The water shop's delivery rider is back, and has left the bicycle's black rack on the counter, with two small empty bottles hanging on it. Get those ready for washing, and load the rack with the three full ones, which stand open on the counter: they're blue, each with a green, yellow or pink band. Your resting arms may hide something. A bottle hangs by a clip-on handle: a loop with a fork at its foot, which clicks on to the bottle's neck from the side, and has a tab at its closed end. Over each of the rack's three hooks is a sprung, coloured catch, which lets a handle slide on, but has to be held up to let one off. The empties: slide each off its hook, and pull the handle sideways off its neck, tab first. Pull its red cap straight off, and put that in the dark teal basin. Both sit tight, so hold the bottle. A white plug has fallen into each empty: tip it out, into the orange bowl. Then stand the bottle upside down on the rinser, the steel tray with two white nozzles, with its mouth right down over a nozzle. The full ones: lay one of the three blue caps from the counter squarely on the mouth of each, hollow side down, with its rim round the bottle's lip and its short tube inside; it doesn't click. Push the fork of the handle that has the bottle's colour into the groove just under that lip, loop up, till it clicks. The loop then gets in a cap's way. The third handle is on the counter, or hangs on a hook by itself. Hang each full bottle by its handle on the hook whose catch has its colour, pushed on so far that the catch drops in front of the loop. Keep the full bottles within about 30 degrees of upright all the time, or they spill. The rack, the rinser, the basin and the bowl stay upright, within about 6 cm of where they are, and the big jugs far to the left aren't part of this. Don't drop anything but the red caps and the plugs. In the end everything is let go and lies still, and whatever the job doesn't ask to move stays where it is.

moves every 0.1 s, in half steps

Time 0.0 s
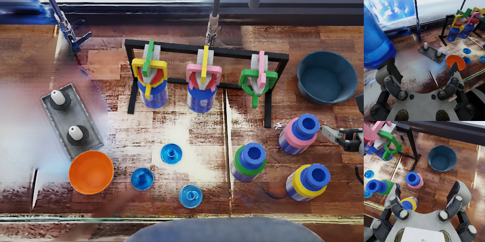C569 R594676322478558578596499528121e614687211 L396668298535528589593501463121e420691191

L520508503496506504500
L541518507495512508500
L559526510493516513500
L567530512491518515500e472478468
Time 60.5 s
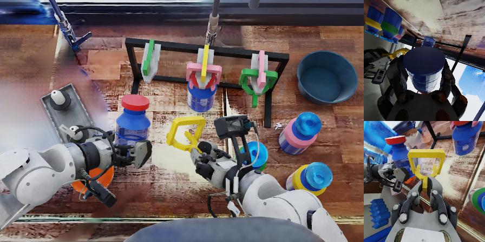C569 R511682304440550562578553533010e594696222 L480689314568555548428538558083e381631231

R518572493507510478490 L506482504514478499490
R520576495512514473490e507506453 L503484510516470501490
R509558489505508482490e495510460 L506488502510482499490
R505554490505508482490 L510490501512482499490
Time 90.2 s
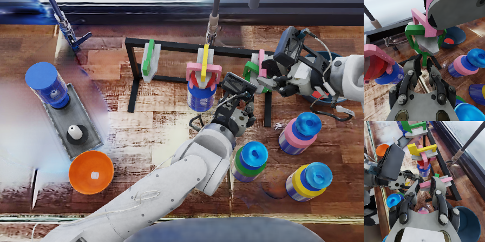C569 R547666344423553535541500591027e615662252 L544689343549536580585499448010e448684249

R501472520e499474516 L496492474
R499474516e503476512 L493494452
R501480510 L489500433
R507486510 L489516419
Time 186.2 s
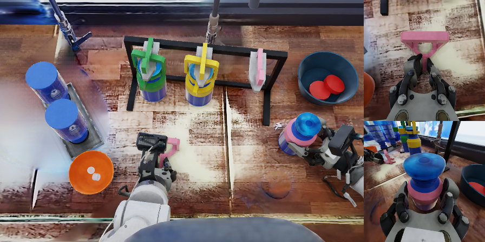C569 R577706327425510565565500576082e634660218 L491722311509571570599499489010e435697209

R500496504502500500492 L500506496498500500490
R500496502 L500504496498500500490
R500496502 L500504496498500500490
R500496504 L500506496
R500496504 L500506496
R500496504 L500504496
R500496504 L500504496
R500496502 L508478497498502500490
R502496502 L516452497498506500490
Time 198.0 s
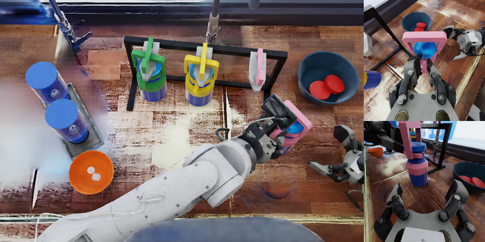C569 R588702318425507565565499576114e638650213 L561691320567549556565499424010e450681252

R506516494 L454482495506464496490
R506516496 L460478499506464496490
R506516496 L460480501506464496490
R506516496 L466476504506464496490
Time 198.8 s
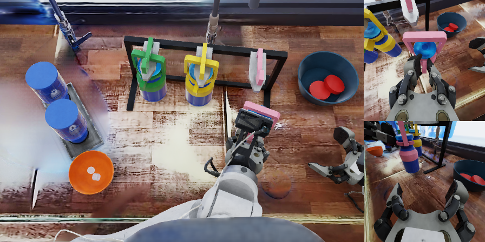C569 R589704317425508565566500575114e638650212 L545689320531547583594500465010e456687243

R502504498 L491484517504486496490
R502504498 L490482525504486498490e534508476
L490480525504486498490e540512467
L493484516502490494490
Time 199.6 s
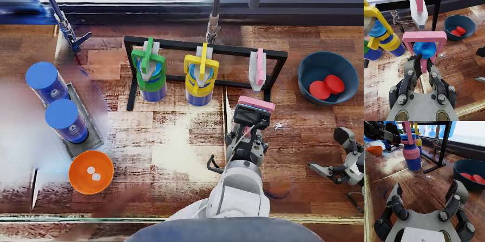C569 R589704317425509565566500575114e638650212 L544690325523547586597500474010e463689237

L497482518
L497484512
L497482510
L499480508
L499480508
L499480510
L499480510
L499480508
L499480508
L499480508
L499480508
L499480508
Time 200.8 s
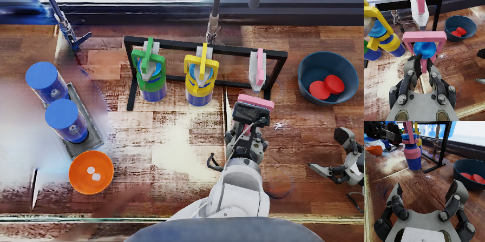C569 R589704317425509565566500575114e638650212 L544690326522547586597500475010e464689236

L499480508
L499482508
L498488506
L498494502
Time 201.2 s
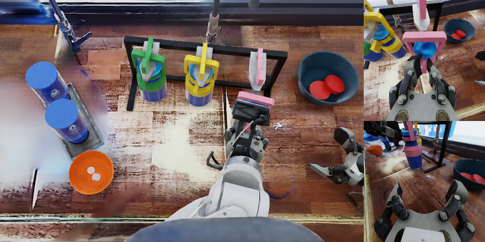C569 R589704317425509565566500575114e638650212 L544688327522545586597499475010e465689236

L500496502
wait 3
L498496504498500500490
L498494506496500502490
L499492512496500502490
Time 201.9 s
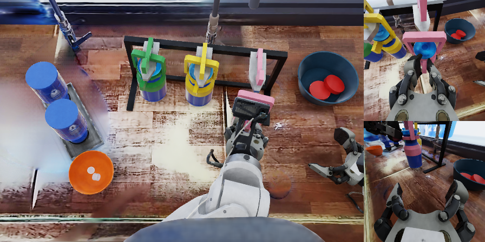C569 R589704317425509565566500575114e638650212 L543688327522546586597500475010e465689237

L501492518496502504490
L501496520
L501498516
L501500514
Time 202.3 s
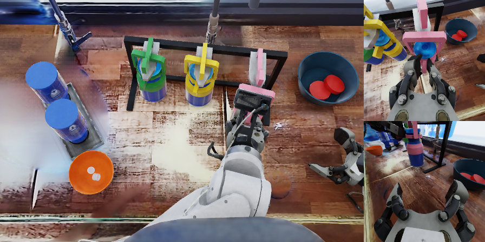C569 R589704317425509565566500575114e638650212 L544687331522548585597501474010e466687240

L501500514
L501498510
L501498508
L503498510
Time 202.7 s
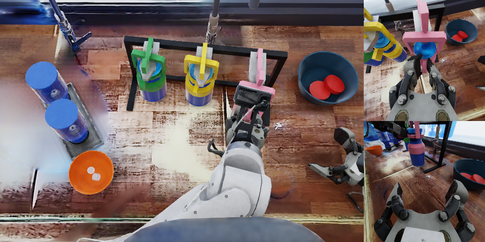C569 R589704317425509565566500575114e638650212 L544687333522548585597501474010e467686241

L501498510
L500498504
hold
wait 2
L501500516
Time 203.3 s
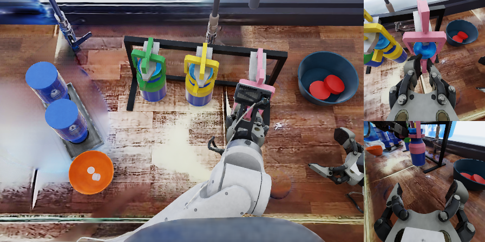C569 R589704317425509565566500575114e638650212 L544687334522548585597501474010e467686242

L504502530
L503500544
L503500548
L503500546
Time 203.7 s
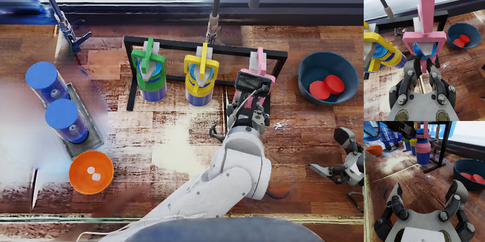C569 R589704317425509565566500575114e638650212 L545688341522548585596501474010e469683244

L503502540e500478530
L502502528e492482529
L499500520
L501500510
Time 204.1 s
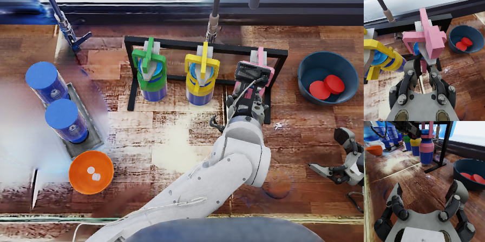C569 R589704317425509565566500575114e638650212 L545688347522548585597501474010e469680249

L500500504
L502500502500500500535
L502500502500500500535
L500504500500500500528e492498507
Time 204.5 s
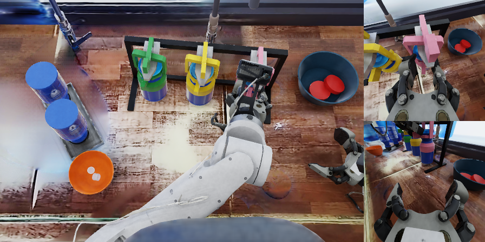C569 R589704317425509565566500575114e638650212 L546686347523547585597501474035e470680249

L496514498498500500509e490500505
L494514498
L496514496
L496514496
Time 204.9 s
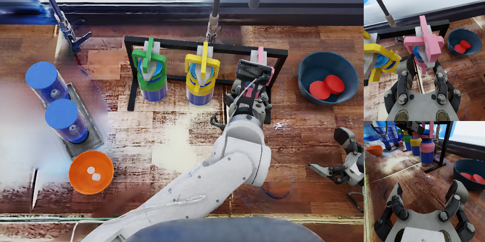C569 R589704317425509565566500575114e638650212 L546686347523546586597500474043e468680250

L498516496
L495512488
L493508480
L485496461496500502536
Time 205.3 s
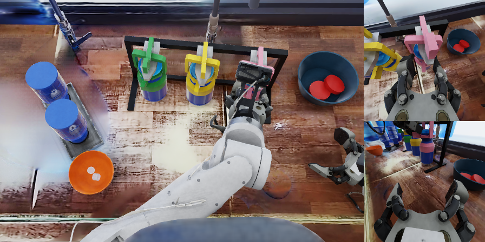C569 R589704317425509565566500575114e638650212 L545685345523546586597501474049e467680249

L483490451496498502536
L487488451496500500525
L489494459496500500507
L488498469
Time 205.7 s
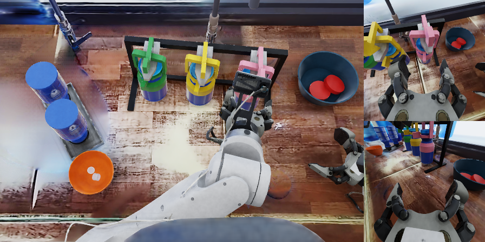C569 R589704317425509565566500575114e638650212 L543681337522546586597500475079e464682248

L492502472
L493506478
L493508482e503512482
L493510484e507514480
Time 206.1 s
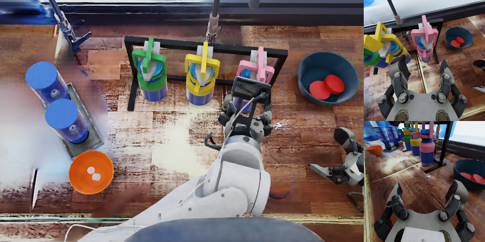C569 R589704317425509565566500575114e638650212 L542678333522546586597501475079e464683247

L495510484
L495508486
L495508486
L495510486
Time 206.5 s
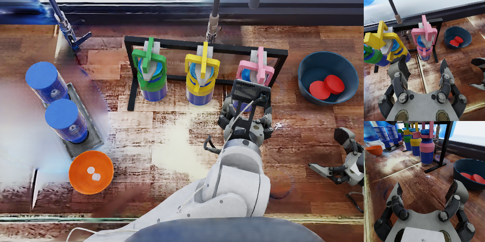C569 R589704317425509565566500575114e638650212 L542677331523546586597500475079e464684245

L495514490
L498514496e503506488
L498516498e503506488
L498516498
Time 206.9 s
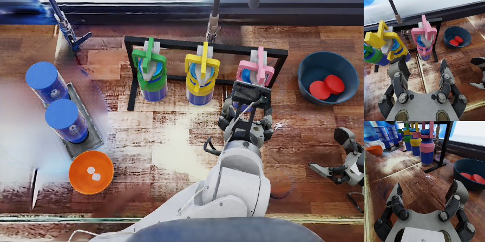C569 R589704317425509565566500575114e638650212 L542677330523546586597500475079e465685244

L496516498
L498516498
L498516498
L498516498
L498514498
L498514498
L498510498
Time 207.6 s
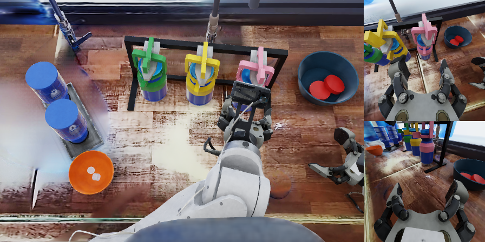C569 R589704317425509565566500575114e638650212 L541677330522547586597500475079e465685244

L498510498
L498510498
L498510498
L498510498
L498508498
L498506500
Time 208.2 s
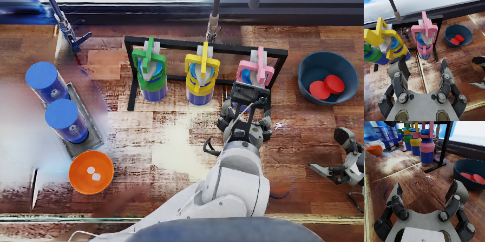C569 R589704317425509565566500575114e638650212 L541678330522547585597500475079e464685244

hold
hold
hold
hold
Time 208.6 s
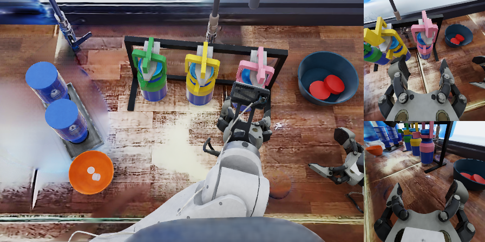C569 R589704317425509565566500575114e638650212 L541679330522548585597500475079e464685244

hold
hold
hold
hold
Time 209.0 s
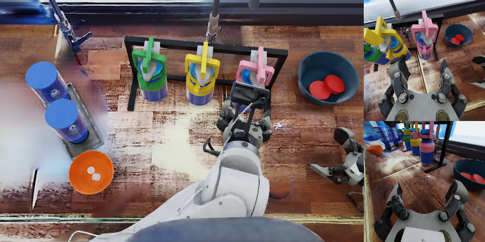C569 R589704317425509565566500575114e638650212 L541679330522548585597500475079e464685244

hold
hold
hold
hold
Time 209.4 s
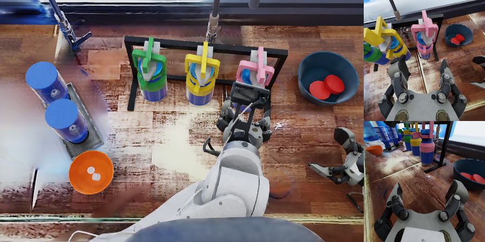C569 R589704317425509565566500575114e638650212 L541679330522548585597500475079e464685244

done
